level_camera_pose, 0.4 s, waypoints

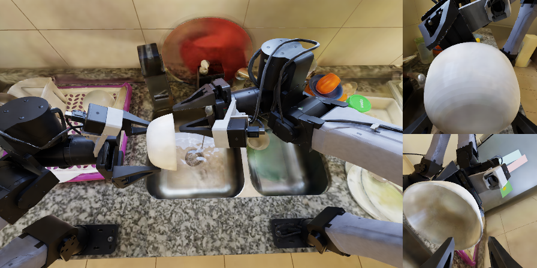R -31 291 166, -97 9 -22, -20 -81 56, 42. L -90 333 122, 98 17 11, 13 -11 -99, 90. Camera 710, 1 91 42, 100 -1 0
R492573292403509478480419556042 L477583281598517511513489401090

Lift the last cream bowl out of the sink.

R511580297401511507500448586042 L453593284578558524541480411072
